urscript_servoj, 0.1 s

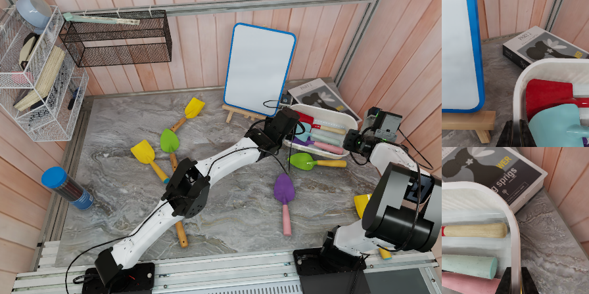R joints -30 83 46 -10 -10 0, 349 -467 114, 66 -17 -73, -38 -92 -12, 7. L joints -57 157 145 -17 -24 -20, 451 -253 124, 78 -43 -45, -44 -89 10, 7. Camera -116 1 846, 55 -2 -84, -8 -100 -2
servoj([-0.5207, 1.4526, 0.8084, -0.1817, -0.1746, -0.0063]) # right
rq_move(237) # right
servoj([-0.9887, 2.7420, 2.5225, -0.2951, -0.4243, -0.3460]) # left
rq_move(237) # left

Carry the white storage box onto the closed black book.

servoj([-0.5194, 1.4642, 0.8374, -0.1478, -0.2014, -0.0167]) # right
rq_move(255) # right
servoj([-0.9891, 2.7387, 2.5342, -0.2565, -0.4442, -0.3447]) # left
rq_move(255) # left
